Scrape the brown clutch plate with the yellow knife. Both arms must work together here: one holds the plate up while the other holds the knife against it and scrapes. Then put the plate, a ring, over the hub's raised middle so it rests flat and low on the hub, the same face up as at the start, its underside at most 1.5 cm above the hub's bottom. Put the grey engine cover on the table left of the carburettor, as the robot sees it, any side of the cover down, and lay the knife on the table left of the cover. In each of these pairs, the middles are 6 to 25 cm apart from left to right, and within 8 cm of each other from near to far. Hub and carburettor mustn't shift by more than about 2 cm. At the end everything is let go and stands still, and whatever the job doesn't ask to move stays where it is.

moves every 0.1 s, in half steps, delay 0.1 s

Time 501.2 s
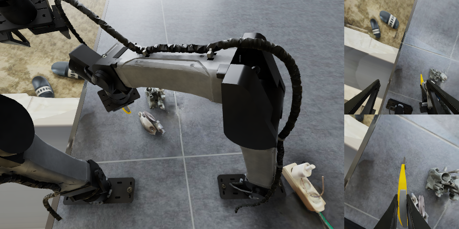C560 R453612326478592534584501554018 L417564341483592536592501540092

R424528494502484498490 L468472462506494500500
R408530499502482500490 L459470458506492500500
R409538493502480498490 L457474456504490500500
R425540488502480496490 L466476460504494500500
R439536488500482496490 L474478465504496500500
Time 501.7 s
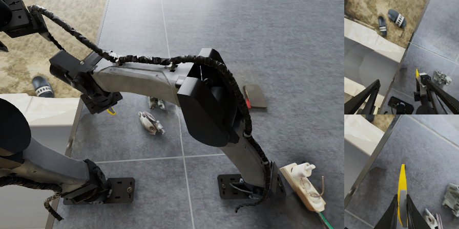C560 R439617327474591532579501561018 L408563336481592534588501548092

R455526491500486496490 L486476473
R463524490502488498490 L490478475506498500500
R467524490502490498490 L495480476506498502500
R467526488502490498490 L493480476506498502500
R465526490502490498490 L495484478506498502500
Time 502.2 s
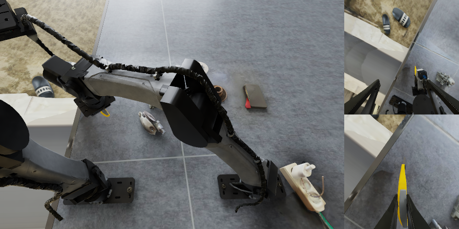C560 R433620327473591531576501565018 L404563333479592534586501551092

R469526490500490498490 L493490480
R477520489500492498490 L497492484
R479522489500492498490 L497494486504500500500
R481524489502492498490 L499494488
R479526489502492498490 L497496488506500500500
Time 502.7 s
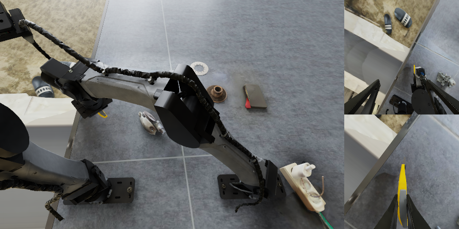C560 R431622327473592530574501567018 L403563331478592533585501553092

R481524491502492498490 L499492490
R479520491502494500490 L502490492506500502500
R479514491502494500490 L504486494506502502500
R479510491 L504488494506502502500
R479510491 L504488494
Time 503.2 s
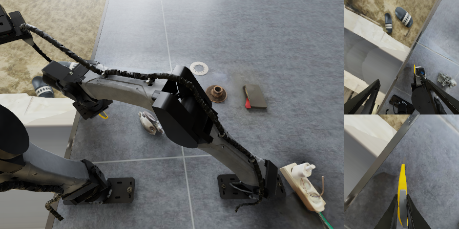C560 R431624327473592529574500568018 L403564331478592532585501553092

R483512489 L504488494506502502500
R487512491 L504488494
R492508494 L502492496
R494502500
R498496504
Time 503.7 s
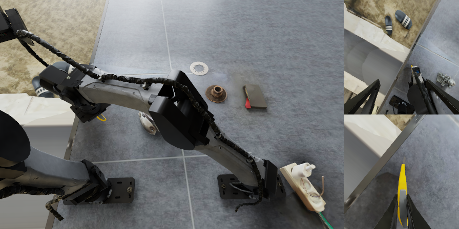C560 R429626325473592529572499570018 L403562330477591535585500553092

R500496504 L498504502
R502496504
R502496504
R502496504
R500496504
R502498504
R500496504
R500498504
R504508504502502502490
R508516506
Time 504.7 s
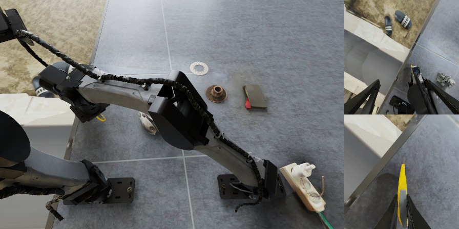C560 R429626325472592529572500570018 L403562330478591536585500553092

R510518503
R508510502
R498496504502502508490
R498494504502502508490
R502492502502502506490
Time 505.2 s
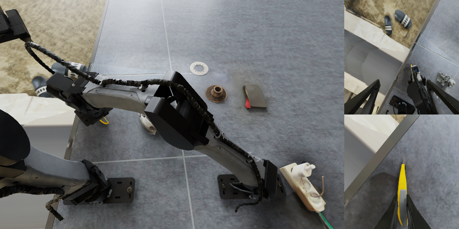C560 R429633325473592529572499570018 L403562330478591535585500553092

R500490502
R502494502
R502496502
R500500502
hold
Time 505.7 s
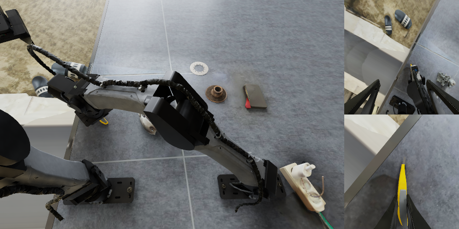C560 R428633326471591530572500570018 L403562330478591535585500553093

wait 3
R502500502500502500521
R502500502500502500521
R504500500500502500518
hold
R504500500
R504500500
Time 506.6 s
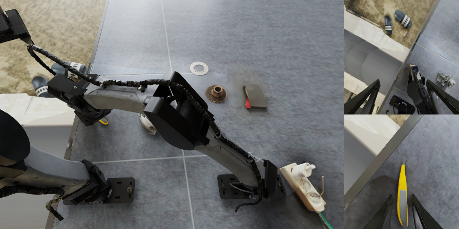C560 R428633326471591530572500569037 L403562330478591535585500553093

R504498500
hold
R504480500
R504462500
R528448494500500500540
R550434491502500502540
R569428488504500504525
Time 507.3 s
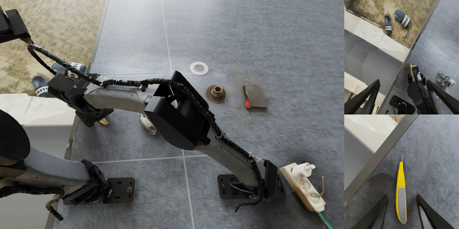C560 R431632325473592529572499569066 L403562330478591535585500553093

R570428494507498510506
R554440499509498512500
R554454499509498512500
R558462497507496512500
R568464492507496510500
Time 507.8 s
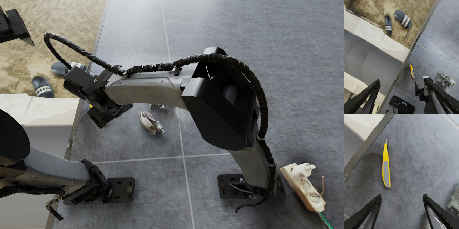C560 R448623322473591531573499568082 L403562330478591535585500553093

R542464498507496510500
R538460498507496512500
R544466495507494512500
R569472488506494508500
R546474493504496508500
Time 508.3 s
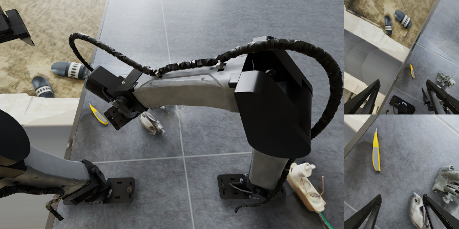C560 R464619319472590533574499567082 L403562330478591535585500553093

R536472496505494510500
R530478496505494510500
R542488492502494506500
R530486492502494506500
R518486493502494508500
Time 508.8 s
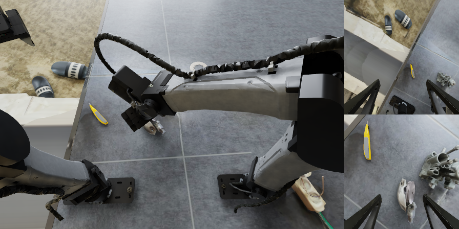C560 R475616318470589535574498567082 L403562330478591535585500553093

R512490493502494508500
R514494493500494506500
R510492495500494506500
R506492496500494506500
R502492496500494506500
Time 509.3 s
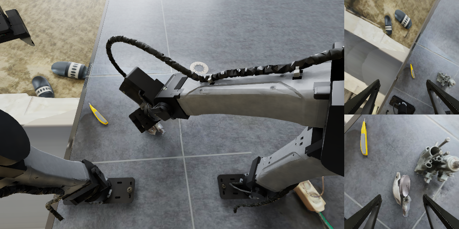C560 R479616317469588536574498567082 L403562330478591535585500553093

R500496496500494506500
R502500496500494506500
R500502496498494504500
R496498496498494504500
R490494499498494506500
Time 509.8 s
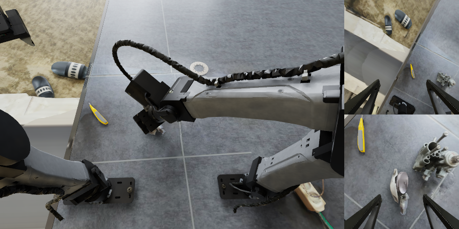C560 R482617317469588537574498567082 L403562330478591535585500553093

R490494499500494506500
R490494499500494506500
R490492497500494504500
R492492498498494504500
R494494498
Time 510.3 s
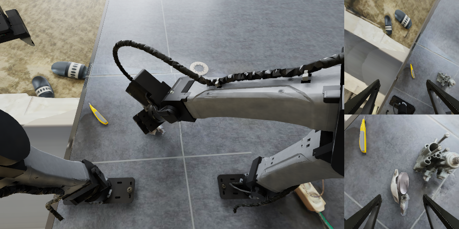C560 R481617316467587536573499568082 L403562330478591535585500553093

R494494500
R496496500
R496496500
R496496502
R498496502
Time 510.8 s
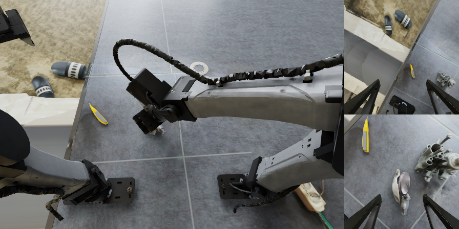C560 R481617316466587535572500569082 L403562330478591535585500553093

R498496502
R498496502
R498496502
R498496502
R498496502
R498498502
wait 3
R500514498500502500500
R502530496500504500500
R502550496
R506566494
R510574493498504494500
